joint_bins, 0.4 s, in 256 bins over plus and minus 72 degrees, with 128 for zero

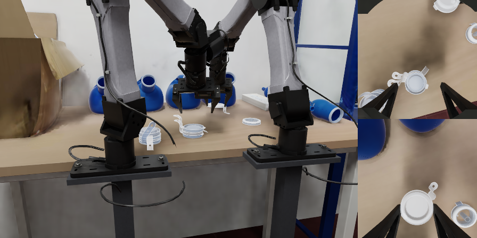R joints 12 107 72 -36 10 29, 407 -140 59, 34 -9 -93, -33 -94 -3, 61. L joints -52 84 51 -35 -14 -35, 233 -23 83, 42 -13 -90, -25 -97 2, 89. Camera -577 173 276, 95 -17 -26, -17 -98 0

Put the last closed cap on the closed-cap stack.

126 129 140 109 106 144 139 148 115 119 139 153 132 249
